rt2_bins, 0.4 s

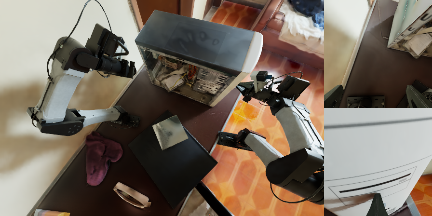R 257 -252 177, 48 84 -27, 87 -50 -1, 0. L 199 282 281, 46 -1 -89, -4 -100 -1, 92. Camera -79 -2 713, 27 16 -95, 20 -97 -11

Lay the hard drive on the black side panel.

0 121 95 126 118 141 107 255 132 110 99 154 108 80 122
